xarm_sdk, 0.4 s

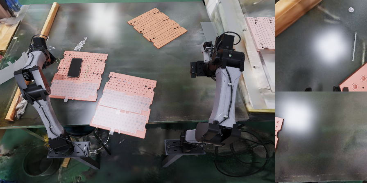R 273 -358 307, 47 -1 -88, -1 -100 0, 92. L 523 516 91, 43 39 -82, 72 -69 5, 25. Camera -194 -45 932, 51 -2 -86, -2 -100 1
right.set_servo_cartesian([273.3, -357.8, 306.6, 179.8, -27.8, -0.7])
right.set_gripper_position(850)
left.set_servo_cartesian([523.0, 516.0, 91.3, 176.5, -35.0, 48.4])
left.set_gripper_position(234)

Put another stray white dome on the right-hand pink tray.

left.set_servo_cartesian([498.8, 552.3, 112.3, 169.6, -38.7, 75.2])
